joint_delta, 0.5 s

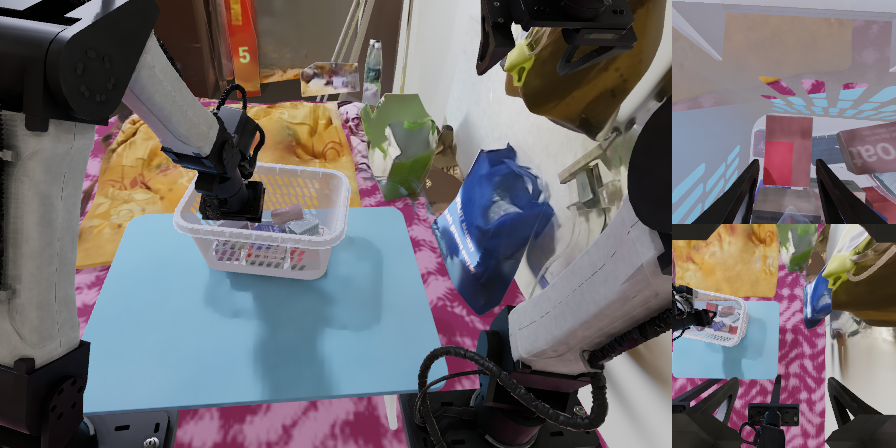R joints -12 76 97 -85 -6 -11, 269 -271 410, 45 1 -89, 0 -100 0, 94. L joints -20 123 65 -6 -6 -12, 430 94 54, 45 -5 -89, -12 -99 -1, 57. Camera -166 -11 576, 73 -10 -67, -9 -99 5

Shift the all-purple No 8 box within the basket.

R517506488512494508494 L507385538348504506520
